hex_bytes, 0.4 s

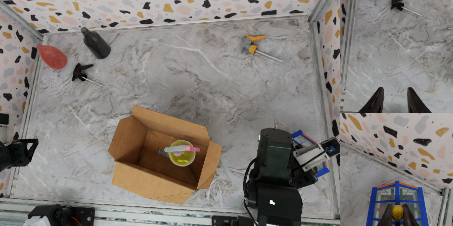R 232 632 60, 72 61 33, 43 -2 -90, 16. L -532 618 108, 0 85 53, 100 0 1, 33. Camera 844, -17 95 27, 98 17 0

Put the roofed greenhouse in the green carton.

8738007A68097F97F8FFF800800800800800800A75
